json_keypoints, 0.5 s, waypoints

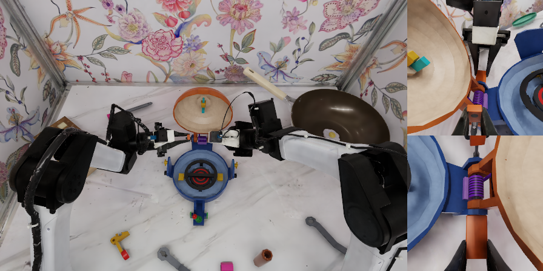R 445 -73 60, 45 56 -70, 85 -4 52, 24. L 433 55 86, 17 -98 -8, -86 -11 -49, 15. Camera 8 8 696, 58 -1 -81, 0 -100 1
{"right": {"points": [391.0, -140.2, 143.2, 426.1, -71.9, 48.5, 463.3, -73.6, 71.1]}, "left": {"points": [412.2, 172.7, 95.5, 418.0, 52.9, 77.6, 448.0, 56.8, 94.6]}}

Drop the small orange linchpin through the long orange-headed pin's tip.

{"right": {"points": [390.4, -138.8, 143.9, 436.0, -72.4, 54.4, 453.1, -73.1, 64.8]}, "left": {"points": [415.7, 175.6, 91.2, 427.2, 56.5, 77.3, 444.5, 58.7, 87.1]}}
